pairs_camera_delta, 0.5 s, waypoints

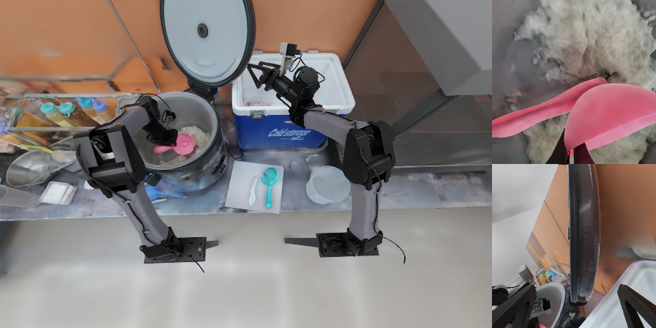R 38 -340 598, -78 -63 5, 45 -50 74, 90. L -328 -90 784, 10 30 95, 99 8 -13, 5. Camera 882, 1 -40 -92

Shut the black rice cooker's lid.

R: position x=+0 y=+0 z=+0 grip=+1 | L: position x=+0 y=-30 z=-77 rotation rx=+1.7 ry=+1.6 rz=+5.4 grip=-5
